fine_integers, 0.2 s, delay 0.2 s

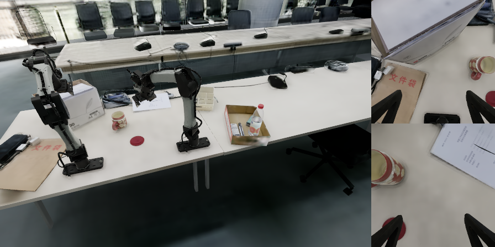R 303 -61 169, 41 19 -89, 45 -89 2, 92. L 276 361 310, 45 2 -89, 3 -100 -1, 94. Camera -793 -48 849, 75 -20 -63, -26 -96 0
30269,-6141,16935,-28892,-6918,-6893,9238,27585,36065,31046,-30412,-370,-7305,9400

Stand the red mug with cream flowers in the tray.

32439,6489,15820,-26531,-11644,-6247,9355,27572,36053,31052,-30416,-368,-7306,9400
